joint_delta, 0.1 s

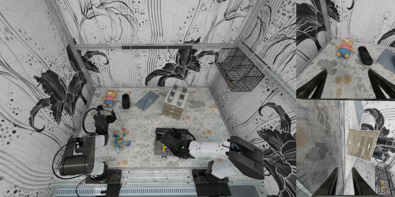R joints 61 83 32 -6 52 -39, 251 -121 92, 86 -8 -51, 51 -4 86, 33. L joints 4 84 19 48 -4 -8, 380 348 140, 95 15 -26, 18 -98 8, 92. Camera -123 51 882, 64 0 -76, -1 -100 0

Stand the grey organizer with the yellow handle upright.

R497497493527480469499
